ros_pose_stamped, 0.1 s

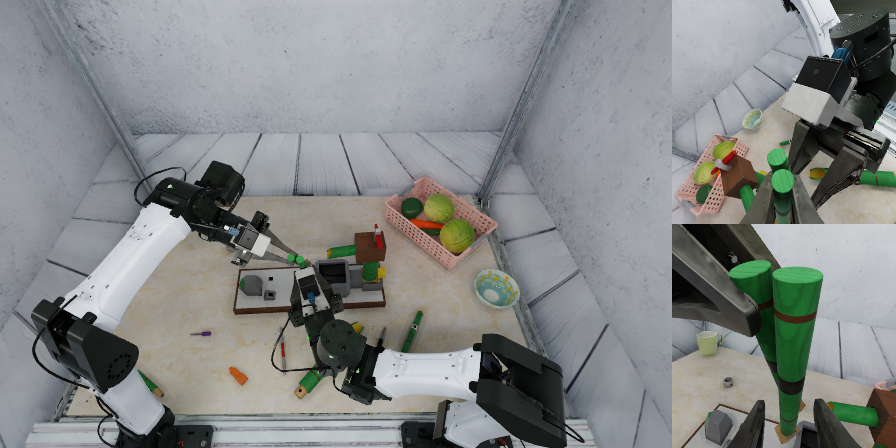R 253 -4 282, 95 30 10, 29 -95 11, 34. L 244 19 353, -29 -90 -34, -77 43 -48, 13. Camera -127 -64 881, 65 0 -76, -1 -100 0
right_pose: {position: {x: 0.2526, y: -0.0042, z: 0.2817}, orientation: {x: -0.658, y: -0.139, z: -0.737, w: 0.073}}
right_gripper: {position: 0.0343}
left_pose: {position: {x: 0.2442, y: 0.0191, z: 0.3528}, orientation: {x: 0.291, y: -0.764, z: 0.450, w: 0.359}}
left_gripper: {position: 0.0131}

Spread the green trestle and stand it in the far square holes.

right_pose: {position: {x: 0.2573, y: -0.0019, z: 0.2812}, orientation: {x: -0.658, y: -0.141, z: -0.736, w: 0.071}}
right_gripper: {position: 0.0344}
left_pose: {position: {x: 0.2441, y: 0.0192, z: 0.3528}, orientation: {x: 0.292, y: -0.764, z: 0.450, w: 0.360}}
left_gripper: {position: 0.0000}
